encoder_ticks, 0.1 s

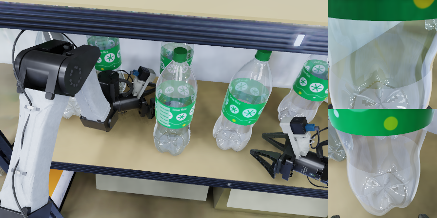R joints -21 97 17 35 -69 -42, 286 -211 61, 57 78 -25, 80 -59 -2, 70. L joints -9 137 57 70 53 8, 461 64 44, 47 -88 -10, -88 -47 0, 78. Camera -93 26 549, 70 4 -72, 9 -100 3
1809,3149,2236,2445,1261,1571,70,1946,3603,2693,2849,2647,2136,78

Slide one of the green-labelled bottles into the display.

1825,3173,2233,2498,1273,1600,70,1954,3594,2668,2859,2661,2136,92
